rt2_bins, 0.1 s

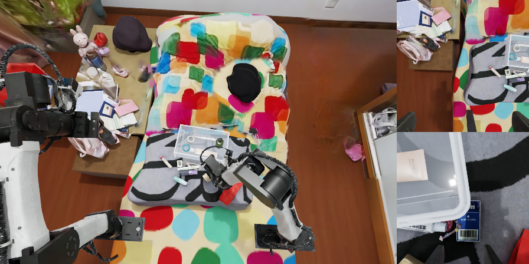R 258 -96 41, 34 -8 -94, -27 -96 -2, 38. L 276 352 478, 45 -1 -89, -1 -100 0, 94. Camera 26 17 1016, 41 1 -91, 5 -100 1

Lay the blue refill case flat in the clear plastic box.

0 128 128 127 128 128 128 155 128 128 128 128 128 128 0
